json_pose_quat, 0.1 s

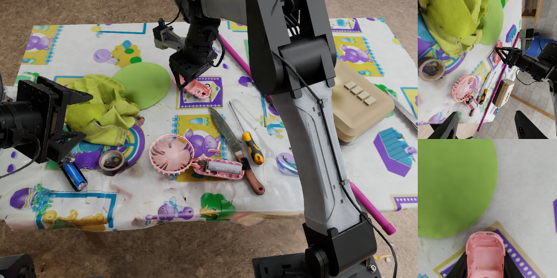R 477 -44 19, 11 21 -97, 70 -71 -8, 39. L 257 143 167, 57 -55 -61, 53 -32 78, 65. Camera -84 -1 570, 57 -12 -82, -12 -99 6
{"right": {"position": [0.477, -0.044, 0.019], "rotation": [0.079, -0.921, -0.371, -0.089], "gripper": 0.039}, "left": {"position": [0.257, 0.143, 0.167], "rotation": [0.416, 0.799, 0.408, 0.146], "gripper": 0.065}}

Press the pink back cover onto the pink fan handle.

{"right": {"position": [0.463, -0.043, 0.073], "rotation": [0.123, -0.932, -0.311, -0.141], "gripper": 0.033}, "left": {"gripper": 0.066}}
